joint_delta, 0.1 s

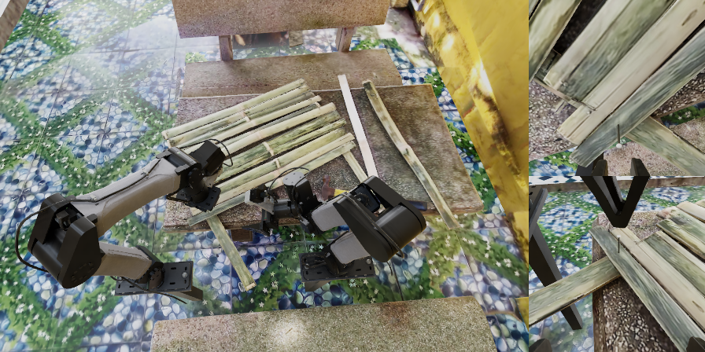R joints 31 83 8 40 -45 -26, 162 -13 55, 12 91 -39, 99 -13 -1, 92. L joints -41 81 55 -61 1 -16, 181 106 84, 3 -3 -100, -42 -91 2, 17. Camera -135 -45 856, 46 -3 -89, -7 -100 0

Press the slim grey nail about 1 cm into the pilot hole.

L498397476505499498523
